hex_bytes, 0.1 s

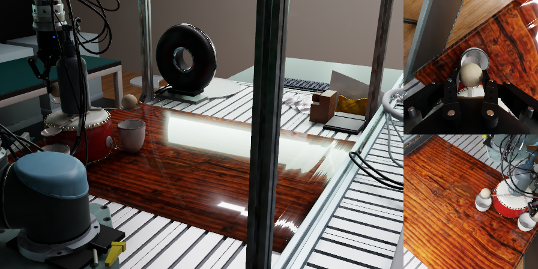R -396 352 1246, 0 100 0, 89 0 45, 41. Camera 507, 0 37 93, 100 0 0

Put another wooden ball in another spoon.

800800808800800800FD9
